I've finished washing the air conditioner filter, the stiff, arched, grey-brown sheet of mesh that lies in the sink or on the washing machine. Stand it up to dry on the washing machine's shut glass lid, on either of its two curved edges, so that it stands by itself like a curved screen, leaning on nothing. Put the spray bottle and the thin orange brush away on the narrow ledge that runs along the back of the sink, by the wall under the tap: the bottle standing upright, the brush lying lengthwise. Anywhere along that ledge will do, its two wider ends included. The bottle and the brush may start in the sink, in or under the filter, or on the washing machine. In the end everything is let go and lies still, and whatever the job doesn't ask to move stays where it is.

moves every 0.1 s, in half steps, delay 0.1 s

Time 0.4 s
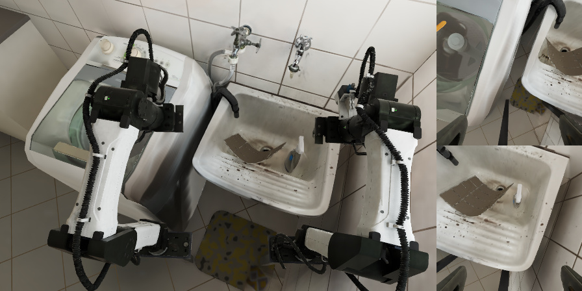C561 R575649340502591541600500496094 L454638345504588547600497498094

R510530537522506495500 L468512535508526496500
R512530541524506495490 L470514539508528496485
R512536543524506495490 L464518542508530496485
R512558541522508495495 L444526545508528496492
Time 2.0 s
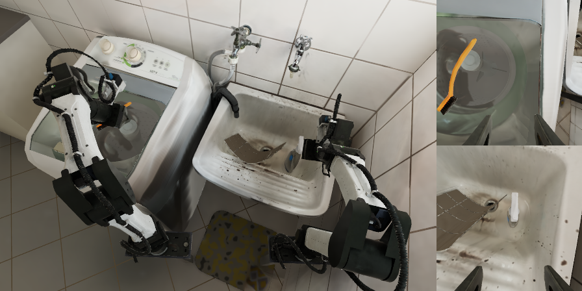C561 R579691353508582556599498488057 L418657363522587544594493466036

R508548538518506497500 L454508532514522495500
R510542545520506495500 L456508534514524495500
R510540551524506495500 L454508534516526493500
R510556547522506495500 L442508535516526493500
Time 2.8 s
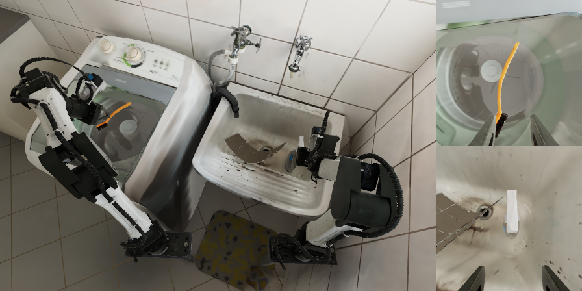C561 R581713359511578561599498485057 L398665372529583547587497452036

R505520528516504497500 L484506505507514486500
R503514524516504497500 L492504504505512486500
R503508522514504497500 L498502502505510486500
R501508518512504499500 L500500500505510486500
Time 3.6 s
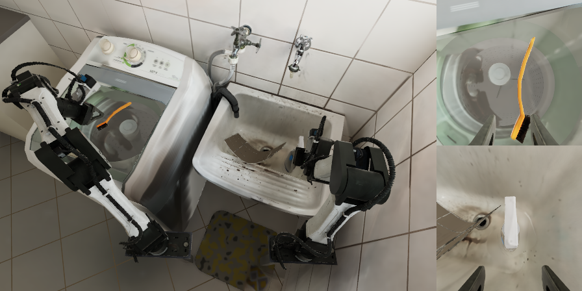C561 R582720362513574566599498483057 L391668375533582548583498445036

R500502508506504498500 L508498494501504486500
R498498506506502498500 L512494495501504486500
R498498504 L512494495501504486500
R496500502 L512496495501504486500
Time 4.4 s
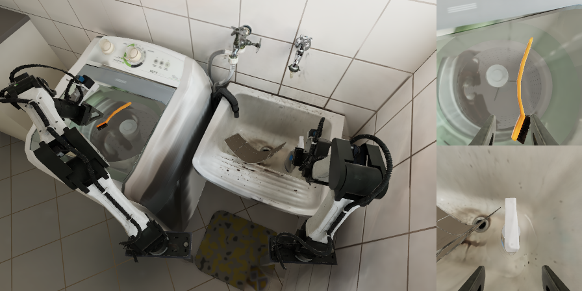C561 R582720363514572567598498482057 L392668375538579547582494443036

hold
hold
hold
hold
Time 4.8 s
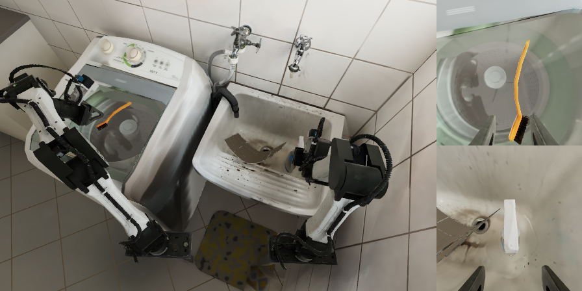C561 R582720363514572568598498482057 L392667375539579547582493443036

hold
R500512508506500500500 L506512504498500502500
R499522516512500499500 L514524507496500504500
R501532528518500497500 L521540513492500506500
R504524538526500495500 L523548517490500508500
R508510548530500493500 L521540523491500514500
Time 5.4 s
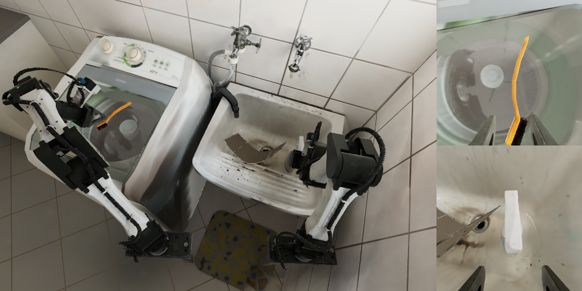C561 R581729364514571569598498482057 L395672375541580544582489443036

R510488545528502493500 L513526519495500514500
R510478549530500493500 L505524514495498514500
R512476551528500495500 L501520512495496514500
R510486545524500495500 L503522514495496514500
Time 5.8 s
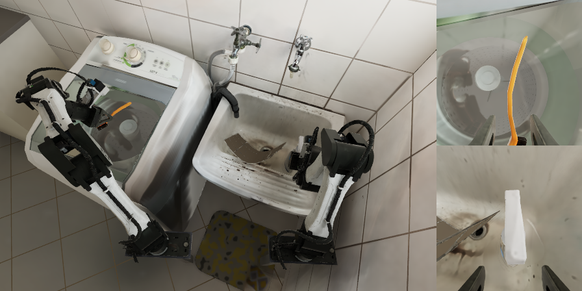C561 R582731366516564575598498481057 L397676377540582542582490443036

R510488543522500495500 L507522514495498512500
R510482541522500497500 L505516512495498512500
R510482541520500497500 L504516510495498512500
R510484541520500497500 L502520510495498512500
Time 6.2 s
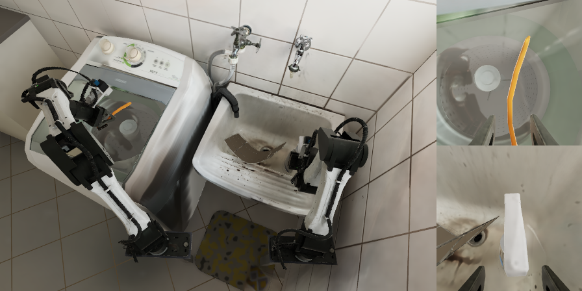C561 R582733368516560578598498481057 L398678378538583541582490443036

R510488541520500497500 L506524510494498510500
R508488534516500497500 L506522508496498510500
R507484528514500499500 L504520506496498508500
R507478526512500499460 L504520506496500508464
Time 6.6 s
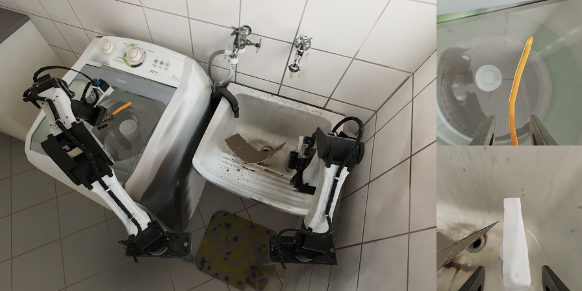C561 R582734370517557580598498481057 L398678378537583541582491444036

R507480524510500498460 L504520506494500508464
R505484522508500498463 L506520504494500508487
R505484522508500498481 L504520504496500508500
R505484520508500498482 L504518504496500506500
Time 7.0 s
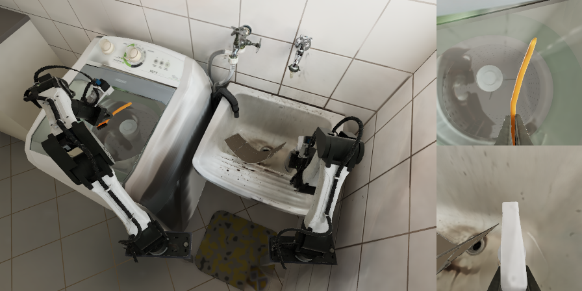C561 R583733372517556581598498481018 L398678379536584541582492444004

R503486516506500498483 L504518502494500506500
R504490508504500500483 L504518500494500506496
R502492506 L504518500494500506496
R502494504 L504518500494500506496
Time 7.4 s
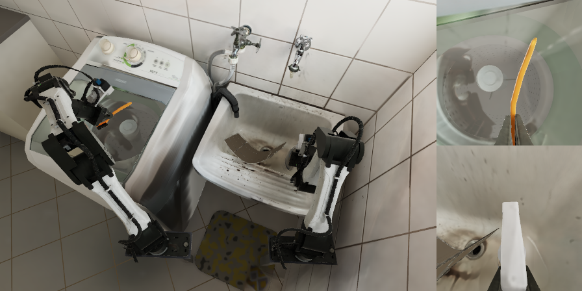C561 R583732373517554582598498481018 L398678379536584541583492444004

R502494504 L504520500494500506496
R502494504 L504518500494500506496
R502494504 L504518500496502506496
R502494502 L504518500496502506496
R500494502 L504520500496502506496
R500496502 L504518500496502506496
R500496502 L504518500496502506496
R500496502 L504520500494502506496
R500496502 L504518500496502506496
R500496502 L504518500496502506496
R500496502 L504518500496502506496
R500496502 L504520500494502506496
R500496502 L504520500494502506496
R502474502 L504496500500502508496
R502454502 L504474502504502510496
R500418502 L512436503509500514496
R498400494 L518398505515498517496
R501412488490508504490 L544390504511492517496
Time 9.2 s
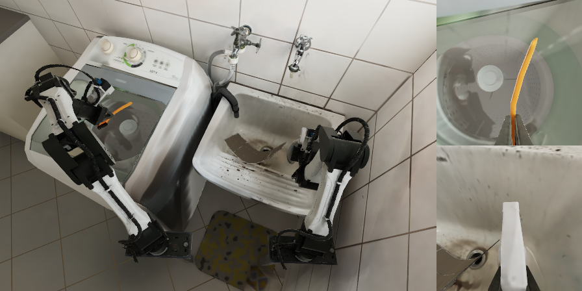C561 R584718377518547586598498481018 L399677380535584541583493444004

R505438486484516505490 L564386503505486516496
R509464482478522509490 L578396500497482514496
R505498480474518507490 L558424495496484508496
R508488492478522507490 L557452487490480504496
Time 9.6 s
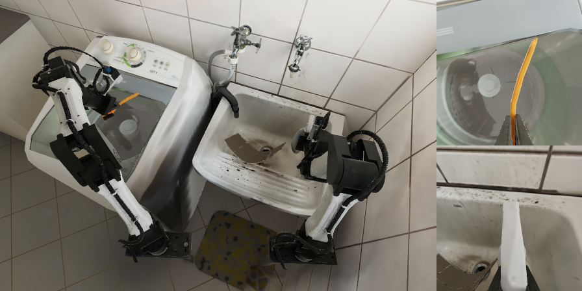C561 R585703378522547585597500474018 L411666383529586542584498446004

R516472503482526507490 L559462483486474501496
R520450509484532505490 L573460481482472503496
R516456507488526503490 L565458481488478501496
R518458503488528503490 L565464477486478501496
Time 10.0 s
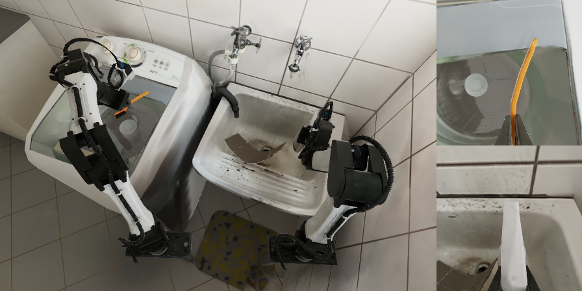C561 R587695382530550581593503464018 L422666383527590535588492453004

R518468495484532505490 L561468473484474499496
R520462497482536505490 L571472471482472499496
R516464495486528503490 L559470473486478499496
R518456493490530502490 L563470473486478499496
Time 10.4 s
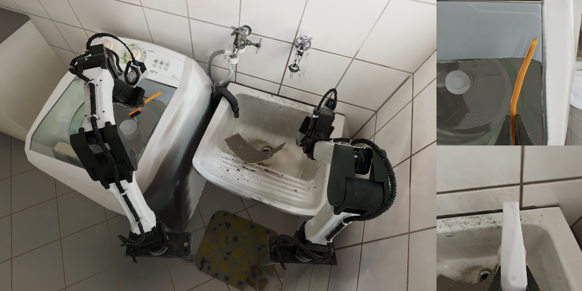C561 R589688385538553576588505452018 L434667382526592528592486462004

R521456487488532503490 L561472471486474499496
R523448487486536503490 L571474471484472499496
R517456487488528501490 L555472475488478499496
R517452483488530501490 L557474473488476497496
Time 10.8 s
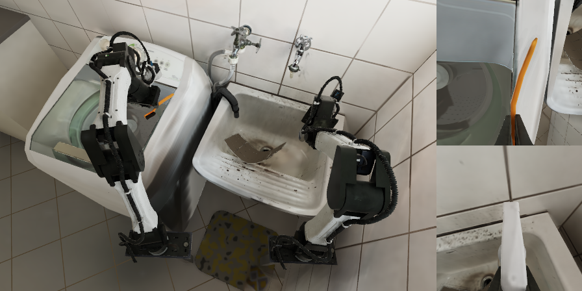C561 R592680387546555570581507441018 L446668380525594521594481471004

R519454477486532501490 L557476475486474495496
R521446479484536501490 L569478475484472495496
R517458479486530499490 L555478479488478497496
R519462475486532499490 L559482481486478495496
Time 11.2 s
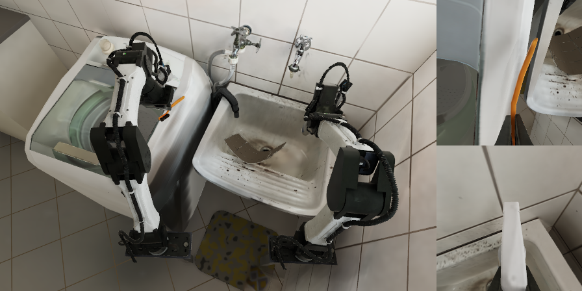C561 R595671388553556563572510431018 L457668378527595515595476482004

R521470469482534499490 L559484483484474495496
R525458473484538499490 L571488483482472493496
R519474477484530497490 L557492487484478493496
R519492473478532497490 L561500485482478491496
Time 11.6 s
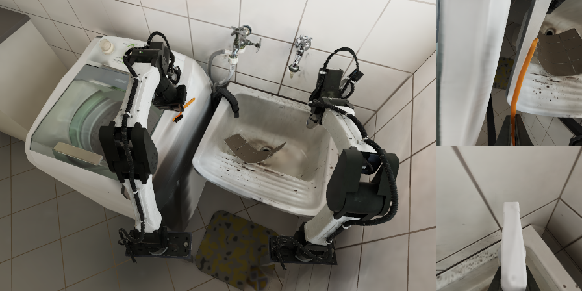C561 R598660388560556558562513423018 L468668376528595511596473493004

R521502469474534497490 L565500485480476489496
R525496471472538497490 L579500484479474485496
R521500469474530495490 L567494487485480487496
R526498465474532491490 L571494483483480483496
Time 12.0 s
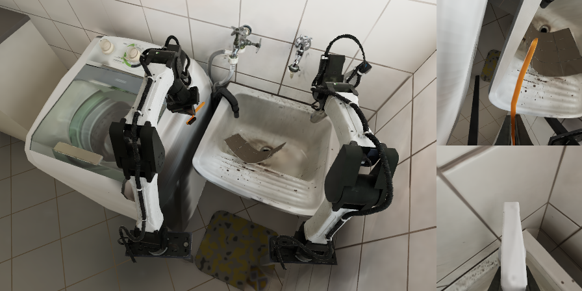C561 R601654389565558549551514415018 L478671374531595504595469505004

R530504461472534491490 L573494483481476481496
R536500466473538489490 L581496484479474481496
R546502466473540487490 L593498482477474479496
R554506464471544485490 L599496485477472475496
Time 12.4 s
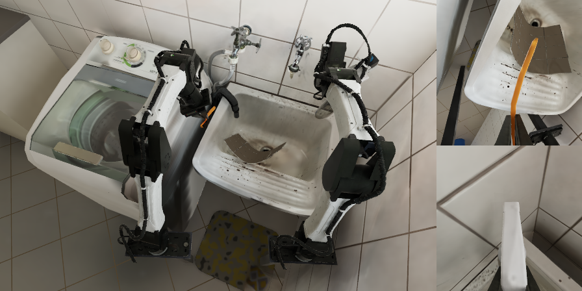C561 R604650390571558539539513409018 L489673370537593498592464518004

R554512462471542483490 L587492490479474475496
R557532481471536485490 L584490494481472475496
R560550495469530485490 L584492496479472473496
R558554505471524485490 L580494496481476473496
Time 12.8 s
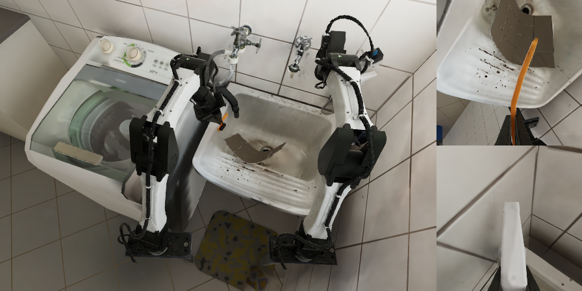C561 R610650394577557527526511404018 L501673367546589492585459534004

R542544492473518487490 L586494492477474471496
R529522483483514487490 L593498490472472467496
R521502477489512487490 L595498488466470464496
R519496475489512487490 L589496490466470464496
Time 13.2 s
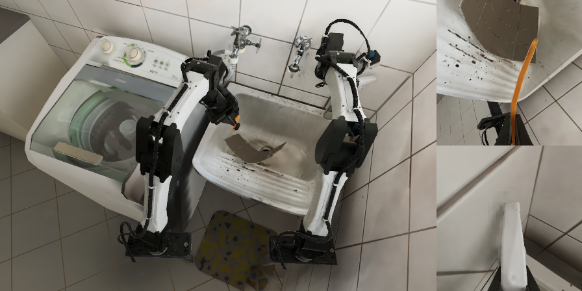C561 R612657396578558521523504403018 L514673365557581488574454549004

R519496477489512487490 L564492495473476471496
R519496477489510487490 L554484499477480473496
R519500477486510489490 L550480500479482473496
R515506481488508491490 L548480498479484473496
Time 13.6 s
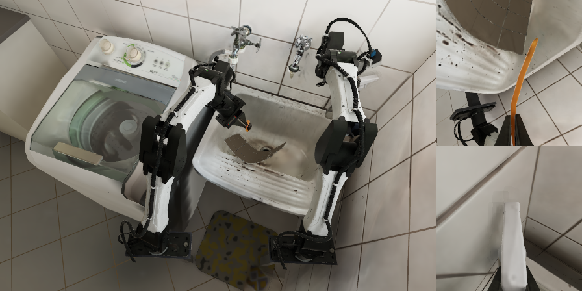C561 R613655395580556519521503402018 L522673364567573486563454563004

R511508484488506493490 L540482496483488479496
R507510486490502498490 L534480498485490479496
R500510492492500500490 L530478499487490481496
R498508494494498502490 L528480497487490481496
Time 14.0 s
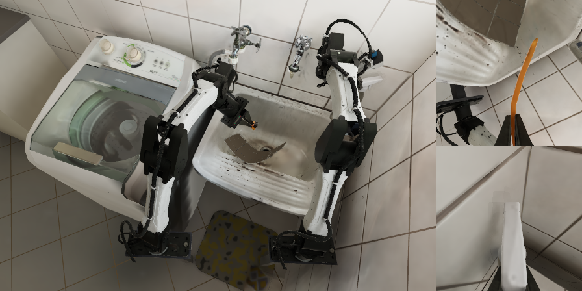C561 R615655394583554515518501402018 L526673363573567484555456571004

R496508496494498502490 L528478495487492481496
R496508498 L530474495489492481496
R496506498 L528470497491494482496
R498506500 L522472497495496484496
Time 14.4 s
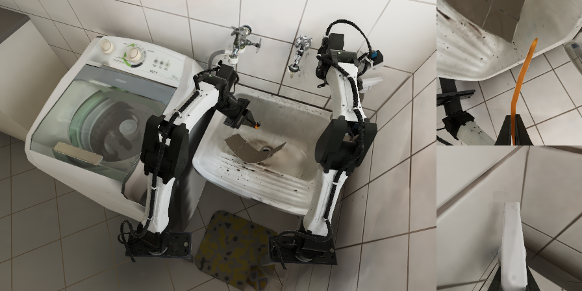C561 R615655393583554514518499402018 L529674363577562483549460577004

R498506502 L514472497499498486496
R498504502 L510474496502500490496
R498504502 L508472496502502490496
R498504502 L508470498504502490496
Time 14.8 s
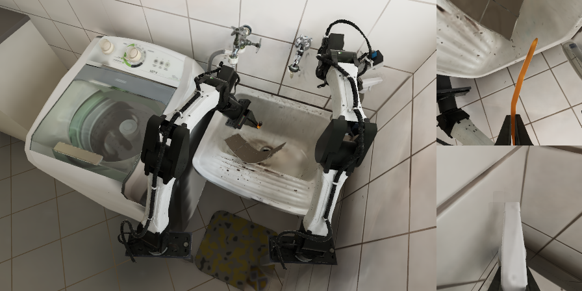C561 R615655393583554514518499402018 L530674363578560483547461579004

R498504502 L508472498504502492496
R498504502 L506474498506502494496
R498504502 L504478498506502496496
L502480500506500496496
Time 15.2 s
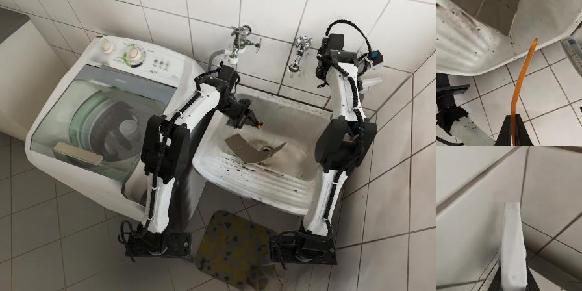C561 R615656393583554514518498402018 L531673362579558482547460579004

L500482500
L498484500
L498494500
L498506500
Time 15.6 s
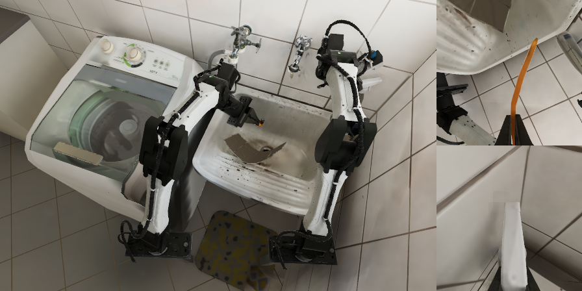C561 R615656393583555514518498402018 L532669363581557485546456577004

L498512500
L498512500
L498510500
L498510500
L498508502
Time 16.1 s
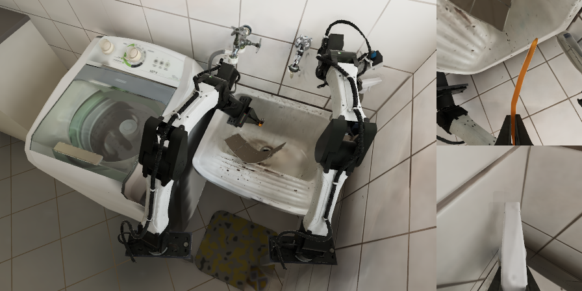C561 R615656393582555514518498402018 L531669362581557484546457577004

L498508502
L500506502
L500506502
R500502504 L498506502
R500504508 L500504502
R499514512498500500490 L500506502
R499516514 L500504502
R500506510 L500504502
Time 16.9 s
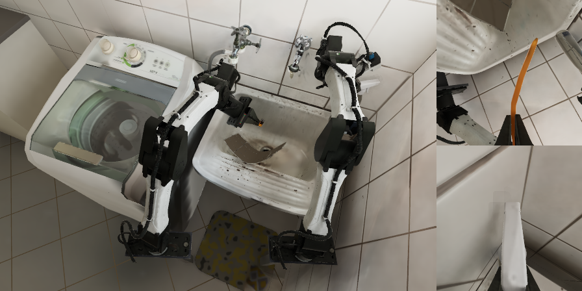C561 R615660395582556513518496402018 L531669362580557484546457578004

R502500506 L500504502
R502498504506500498490 L500504502
R502504504506500498490 L500504502
R502504506506500498490 L500504502
